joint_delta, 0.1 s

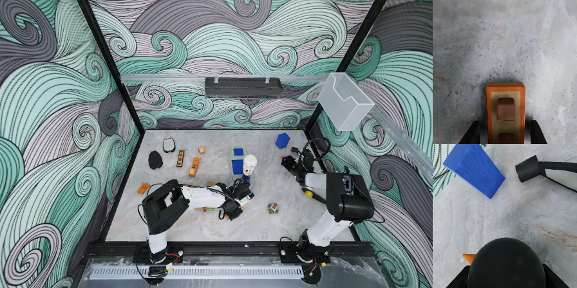R joints -7 99 40 21 -5 34, 432 -344 56, 80 -2 -60, -39 -78 -50, 63. L joints -61 104 62 -33 0 -1, 174 -22 16, 13 -23 -97, -87 -49 0, 47. Camera -138 68 869, 66 -1 -75, 0 -100 0

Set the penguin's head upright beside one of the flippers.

R486471456616539364458 L502503502491504502501
